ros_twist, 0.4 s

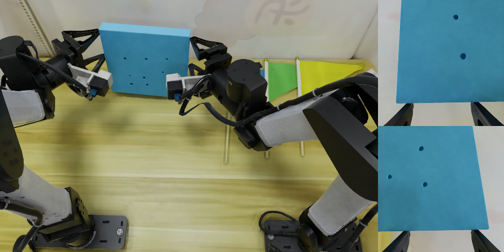R 371 9 157, 81 57 -11, 20 -8 98, 71. L 388 230 163, 74 -65 -16, -14 8 -99, 68. Camera -83 -1 720, 44 3 -90, 3 -100 -2

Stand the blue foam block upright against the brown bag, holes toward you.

right_twist: {linear: {x: 0.007, y: 0.004, z: -0.005}, angular: {x: -0.03, y: -0.34, z: -0.01}}
right_gripper: {position: 0.070}
left_twist: {linear: {x: 0.009, y: 0.003, z: -0.004}, angular: {x: -0.03, y: -0.34, z: -0.01}}
left_gripper: {position: 0.069}
